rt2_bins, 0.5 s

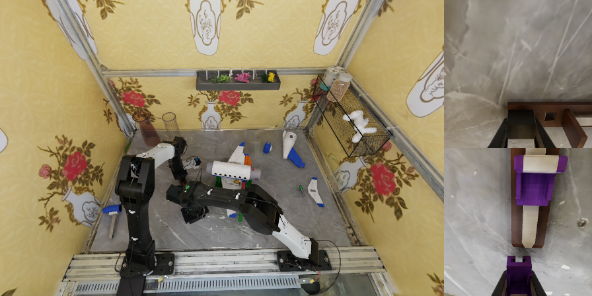R 169 127 34, -3 4 -100, 44 -90 -5, 22. L 385 220 27, 0 -3 -100, -91 -42 1, 25. Camera -109 17 849, 64 -1 -77, -2 -100 0

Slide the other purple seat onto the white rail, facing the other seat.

0 127 128 128 127 128 128 233 128 128 128 128 128 128 223
